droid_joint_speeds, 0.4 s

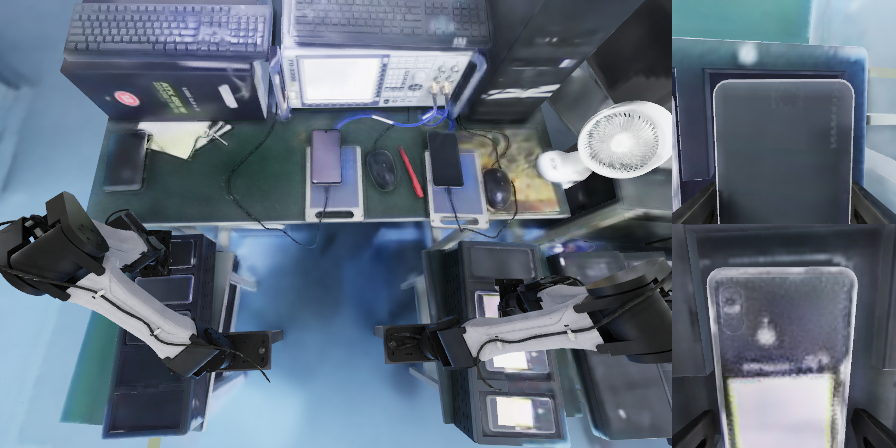R joints -72 120 31 12 6 23, 71 -490 144, -3 -24 -97, -99 12 0, 91. L joints 39 132 46 18 -9 -52, 258 481 125, 17 36 -92, 98 -1 18, 80. Camera 58 -6 997, 30 -3 -95, -4 -100 2

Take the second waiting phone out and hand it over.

[0.00, -0.04, -0.01, -0.04, -0.01, 0.00, 0.27, 0.00, -0.03, 0.00, -0.06, 0.01, 0.00, 0.00]
